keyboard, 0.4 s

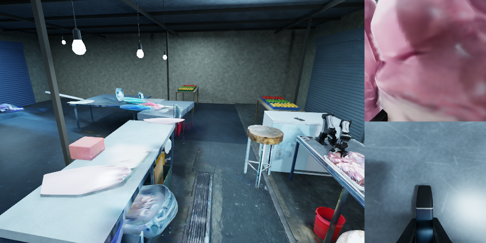R 2001 1065 2231, 53 84 -9, -19 1 -98, 21. L 1743 1009 1874, -8 100 -1, -10 0 100, 65. Camera 1082, 0 30 95, 100 0 0

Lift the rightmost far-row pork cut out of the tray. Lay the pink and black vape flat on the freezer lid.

R> a31 r64 s1 e9 x21 L> r56 w1 j1 x40
